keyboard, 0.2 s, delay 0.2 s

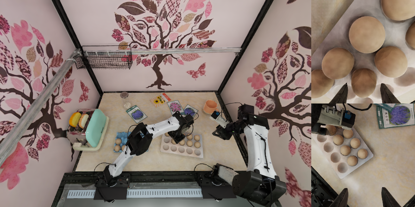R 347 667 345, -34 88 33, 70 1 71, 49. L 127 829 367, 1 100 1, 58 0 -82, 50. Camera 888, -1 77 64, 100 1 0

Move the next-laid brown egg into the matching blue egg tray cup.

R> x1 L> x1
